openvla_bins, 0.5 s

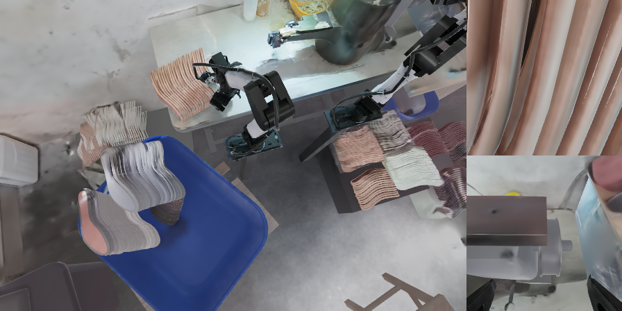R 702 -570 877, -24 -64 73, 96 -26 9, 92. L -38 -236 1083, -14 12 98, 54 -82 18, 92. Camera 1181, 1 -24 -97

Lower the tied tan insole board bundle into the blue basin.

128 128 128 128 128 128 255 95 122 118 135 118 164 255
